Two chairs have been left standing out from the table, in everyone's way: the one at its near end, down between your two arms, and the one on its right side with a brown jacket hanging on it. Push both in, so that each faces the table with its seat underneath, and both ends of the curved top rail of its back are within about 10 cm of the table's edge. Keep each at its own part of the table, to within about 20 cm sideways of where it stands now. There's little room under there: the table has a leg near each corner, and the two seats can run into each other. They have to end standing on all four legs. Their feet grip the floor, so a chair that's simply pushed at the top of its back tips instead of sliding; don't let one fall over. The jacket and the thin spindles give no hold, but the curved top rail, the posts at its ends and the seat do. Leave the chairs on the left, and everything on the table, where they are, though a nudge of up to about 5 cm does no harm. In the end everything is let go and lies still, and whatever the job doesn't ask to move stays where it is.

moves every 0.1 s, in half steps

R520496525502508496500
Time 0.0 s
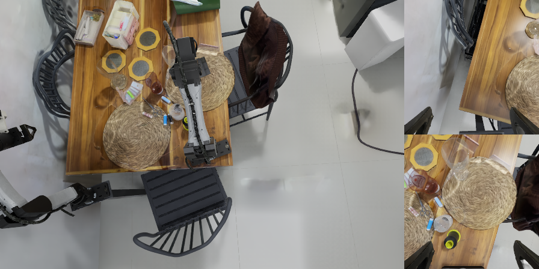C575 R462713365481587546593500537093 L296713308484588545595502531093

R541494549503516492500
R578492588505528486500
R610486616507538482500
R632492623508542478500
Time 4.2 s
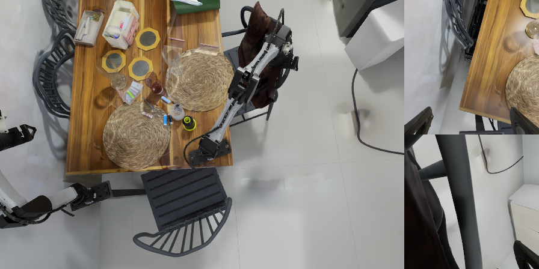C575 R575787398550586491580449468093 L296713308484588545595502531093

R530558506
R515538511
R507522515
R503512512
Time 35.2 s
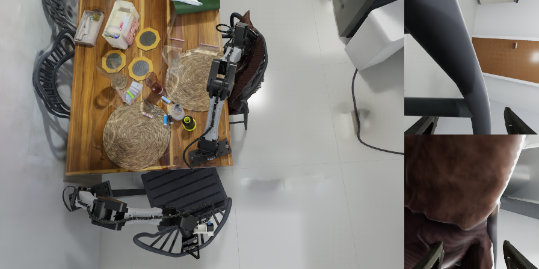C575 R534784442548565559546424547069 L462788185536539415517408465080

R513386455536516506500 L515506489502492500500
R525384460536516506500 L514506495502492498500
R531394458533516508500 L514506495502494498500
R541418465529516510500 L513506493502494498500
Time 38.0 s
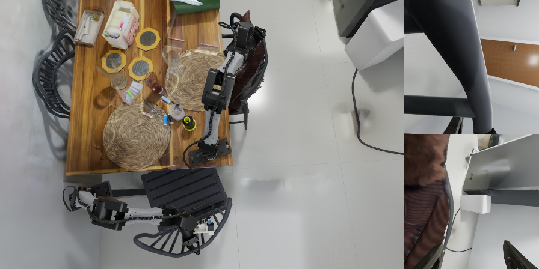C575 R538760430550556566551419530069 L462788185536539415521408467022

L513504493505498492479
L512504495505498492479
L511474493499504486490
L511444491491510479490
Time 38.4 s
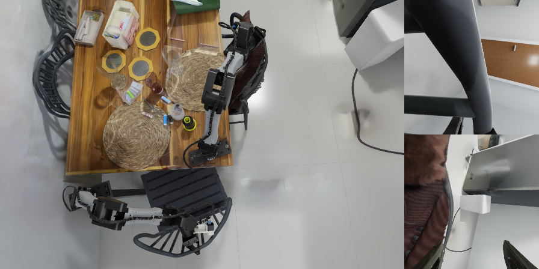C575 R538760430550556566550419530069 L462788185536539415522408467021

L507416488486516473490
L505388488482520469490
L497390486482522469490
L489392485482524469490
L479394485482526469490
L469396486482528471490
L457400487482532471490
L445402488484534469490
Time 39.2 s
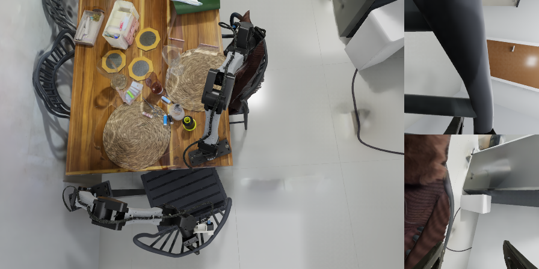C575 R538760430550556566550419531069 L462788185536538415524408469020

L430404491486538467490
L420406492486540467490
L416410496486542467490
L416412500486542467490
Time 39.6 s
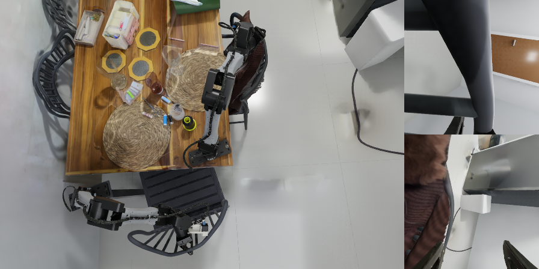C575 R538760430550556566550419531069 L453787184531537412523408469019

L415414506486542467490
L413416508486542467490
L415418512484542469490
L415418514484542469490
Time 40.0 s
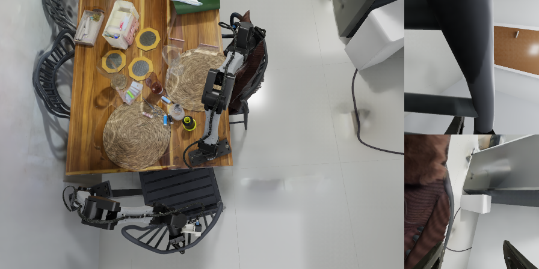C575 R538760430550556566550419531069 L444787185524537410522408468019

L415420514482542469490
L415422518482540469490
L415422518480540469490
L416424520480538471490
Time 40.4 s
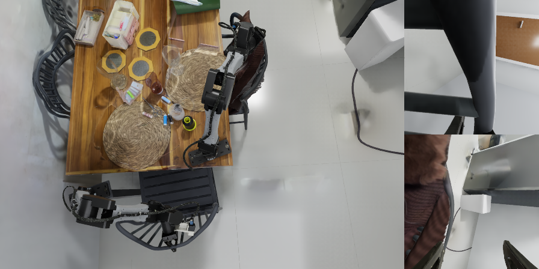C575 R538760430550556566550419531069 L435787187516538409520408466019

L439446514488528471490
L459470507496520474490
L480486503502512474490
L484504503508508476490
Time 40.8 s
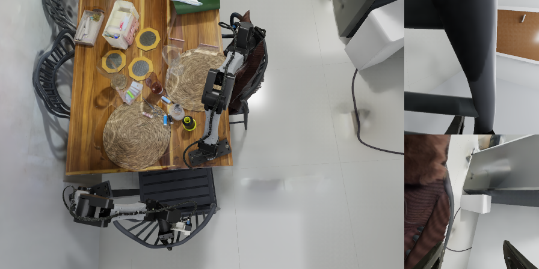C575 R538760430550556566550419531069 L431787188514537408519408465019

L486504503508508476490
L486502505508508476490
L486502505508508476490
L486502505508508476490
L486502505508508476490
L486502505508508476490
L486502505508508476490
L486502505508508476490
L486502505508508476490
L486502505508508476490
L486502505508508476490
L486502503508508476490
L486502503508508476490
L493510514509500481490
L502518524511492483490
L502524532513490487490
L501530540515488491490
L501538550518486495490
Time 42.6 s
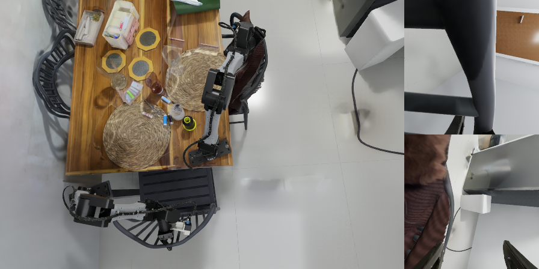C575 R538760430550556566550419531069 L431787188515536408519408466019

L500546560520484499490
L498544564520484499490
L495544566520484499490
L493544572520484499490
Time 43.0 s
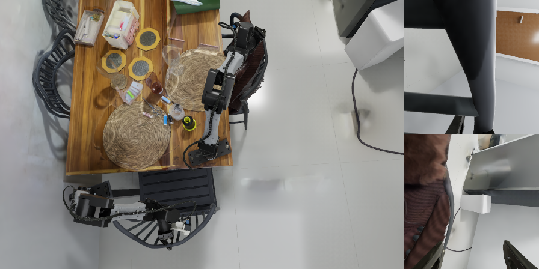C575 R538760430550556566550419531069 L430787188515536408519408467019

L493544576520484499490
L492542580522484500490
L494542584522484500490
L496542586522484498490
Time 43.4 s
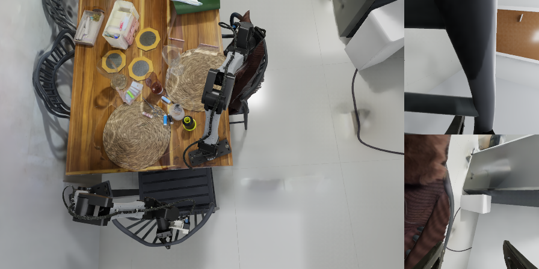C575 R538760430550556566550419531069 L429787190514536408519407467019

L498542590522482498490
L500544590524482496490
L502546592524482494490
L504550592526482494490
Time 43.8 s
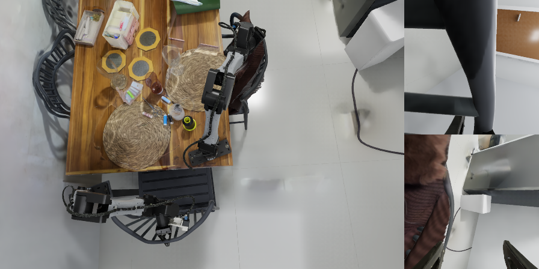C575 R538760430550556566550419531069 L428785193514534407518407469018

L505552595529480492490
L507554595531480490490
L511556597531480490490
L513558599533480488490
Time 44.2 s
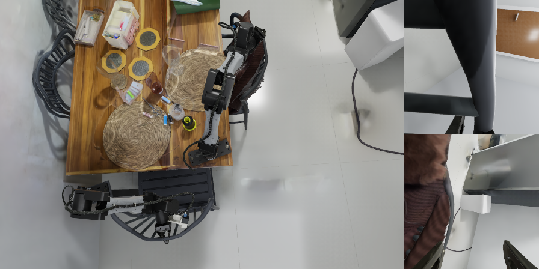C575 R538760430550556566550419531069 L428783196513532406518406470018

L515560601533480488490
L515564601535480486490
L515566601535480486490
L515570601537480487490
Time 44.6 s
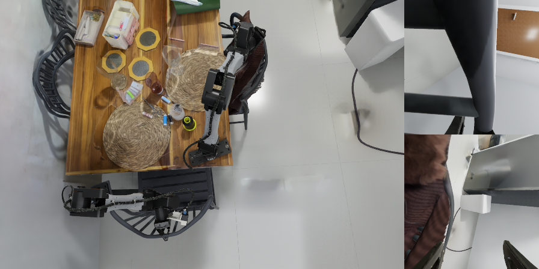C575 R538760430550556566550419531069 L427782199513531406518406472018

L515572601539480487490
L515576601539480487490
L515578603541480485490
L517580603541480485490
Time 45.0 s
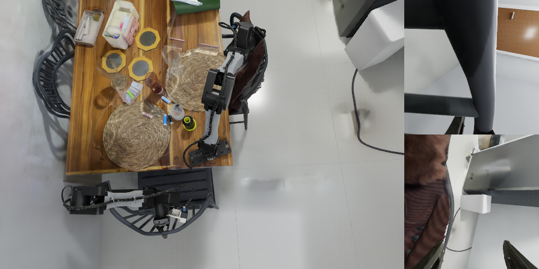C575 R538760430550556566550419531069 L427780202512529405518405473018

L517582605543480485490
L517584605543482485490
L517588605545482485490
L519590606545482483490
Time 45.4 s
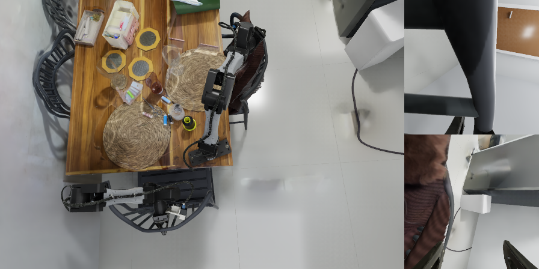C575 R538760430550556566550419531069 L426779206512528405517405475018

L519592606547482483490
L519594606547482483490
L519598606549482483490
L519600608549484483490
